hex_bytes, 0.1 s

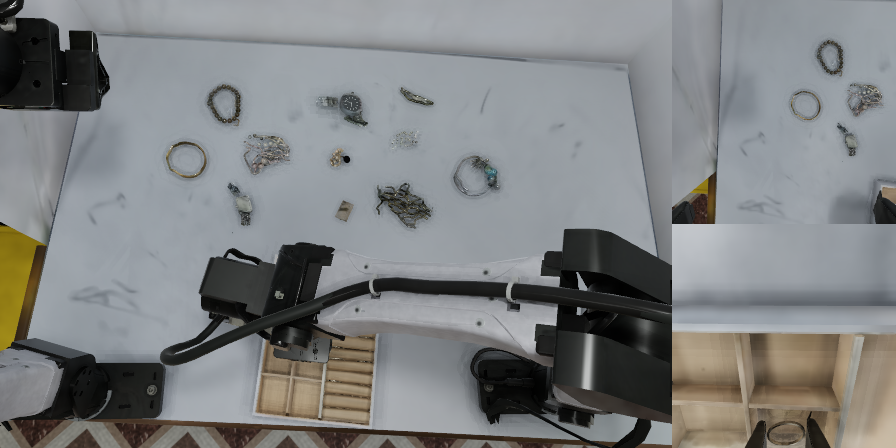R -17 668 80, -1 100 0, 10 0 99, 19. L -255 396 271, 0 90 44, 100 0 0, 92. Camera 702, 3 95 32, 100 -3 0

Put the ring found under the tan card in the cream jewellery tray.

8067FB7F6800800800A23800800800800800800000
